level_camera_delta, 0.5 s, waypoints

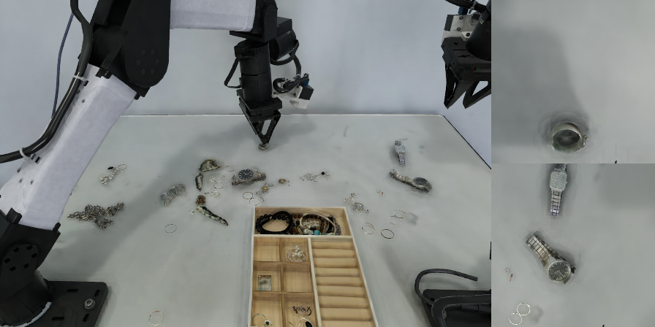R 331 249 499, 1 97 25, 100 0 -3, 24. L 24 384 633, 9 100 1, 31 -2 -95, 37. Camera 426, -1 59 81, 100 2 0

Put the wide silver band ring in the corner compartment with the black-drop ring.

R500500500500500500501 L499496499500394501501
